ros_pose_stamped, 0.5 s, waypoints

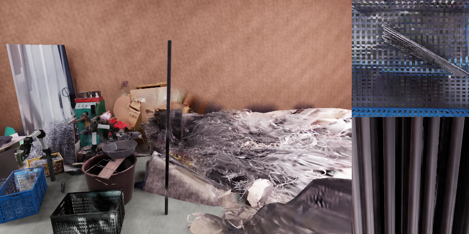R 114 -636 526, 2 -21 -98, -94 -34 5, 36. L -363 404 561, -14 38 -92, 96 26 -3, 95. Camera -2707 -1062 1608, 95 -19 -24, -19 -98 0
right_pose: {position: {x: 0.1143, y: -0.6362, z: 0.5264}, orientation: {x: 0.816, y: -0.568, z: 0.070, w: 0.080}}
right_gripper: {position: 0.0364}
left_pose: {position: {x: -0.3629, y: 0.4038, z: 0.5608}, orientation: {x: -0.596, y: -0.776, z: -0.110, w: 0.172}}
left_gripper: {position: 0.0946}

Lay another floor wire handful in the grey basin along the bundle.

right_pose: {position: {x: 0.1159, y: -0.6334, z: 0.5091}, orientation: {x: 0.815, y: -0.571, z: 0.070, w: 0.070}}
right_gripper: {position: 0.0509}
left_pose: {position: {x: -0.3625, y: 0.4043, z: 0.5614}, orientation: {x: -0.601, y: -0.773, z: -0.109, w: 0.170}}
